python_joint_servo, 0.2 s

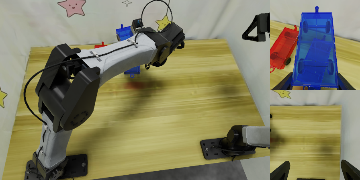R joints -12 78 98 -84 -7 -11, 276 -346 300, 45 3 -89, 2 -100 -3, 92. L joints -53 121 101 -51 -42 -61, 376 3 132, 69 21 -69, 29 -96 -1, 71. Camera -38 87 631, 44 -11 -89, -12 -99 6
right.servo_j([-0.206, 1.356, 1.711, -1.474, -0.127, -0.189])
right.gripper.move(0.092)
left.servo_j([-0.923, 2.107, 1.763, -0.886, -0.741, -1.071])
left.gripper.move(0.071)

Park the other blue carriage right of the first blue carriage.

left.servo_j([-0.965, 2.150, 1.820, -0.855, -0.690, -0.983])
left.gripper.move(0.030)
